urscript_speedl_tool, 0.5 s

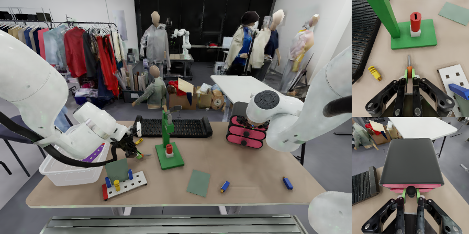R 390 441 686, 28 71 65, 92 0 -40, 30. L -171 562 584, 53 83 16, 30 0 -95, 16. Camera 589, 1 50 86, 100 -2 0

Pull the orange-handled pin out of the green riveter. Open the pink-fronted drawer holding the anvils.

speedl(in_tool([0.000, 0.001, 0.000, 0.00, 0.00, 0.00]), a=5) # right
rq_move(253) # right
speedl(in_tool([-0.006, -0.001, 0.009, 0.00, 0.00, 0.00]), a=5) # left
rq_move(255) # left
